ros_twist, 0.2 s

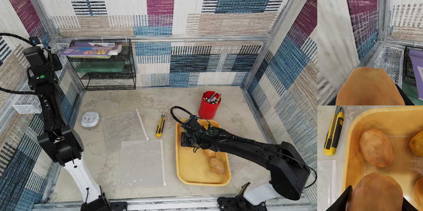R 288 -92 98, 49 13 -86, -1 -99 -16, 59. L 560 559 408, 89 40 -21, 40 -92 -5, 63. Camera -133 73 885, 64 -3 -77, -4 -100 0

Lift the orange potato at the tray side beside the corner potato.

right_twist: {linear: {x: -0.015, y: 0.040, z: 0.065}, angular: {x: 0.11, y: -0.16, z: 0.57}}
right_gripper: {position: 0.030}
left_twist: {linear: {x: 0.000, y: 0.000, z: 0.000}, angular: {x: 0.00, y: 0.00, z: 0.02}}
left_gripper: {position: 0.030}
